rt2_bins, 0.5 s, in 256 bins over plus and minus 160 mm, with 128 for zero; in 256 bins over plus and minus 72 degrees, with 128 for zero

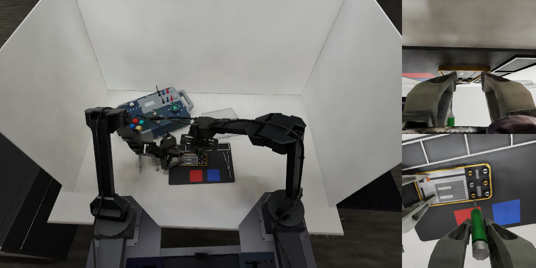R 266 -8 111, 0 -1 -100, -23 -97 1, 13. L 300 74 18, 8 -78 -62, 100 9 2, 34. Camera -193 10 961, 55 -3 -84, -5 -100 0

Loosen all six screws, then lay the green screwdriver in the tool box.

0 126 133 123 128 128 42 255 128 128 128 128 128 128 126
